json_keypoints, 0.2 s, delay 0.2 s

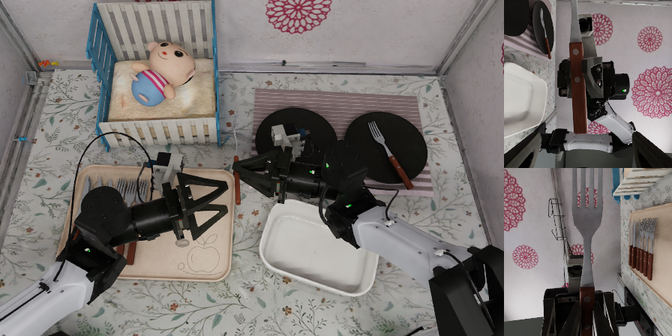R 324 1 227, 22 97 -7, -9 -5 -99, 13. L 258 37 241, 31 -95 -5, 6 -3 100, 88. Camera 5 0 858, 45 -3 -89, -1 -100 3
{"right": {"points": [298.2, -115.5, 235.7, 325.8, 2.1, 243.5, 322.7, 0.5, 211.0]}, "left": {"points": [220.5, 150.5, 247.2, 261.0, 34.8, 294.8, 255.0, 38.5, 187.3]}}

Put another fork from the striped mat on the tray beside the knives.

{"right": {"points": [289.8, -116.3, 251.1, 314.4, 1.3, 259.6, 314.0, 1.1, 239.6]}, "left": {"points": [226.2, 131.6, 252.0, 265.2, 17.3, 304.1, 263.0, 18.2, 196.3]}}
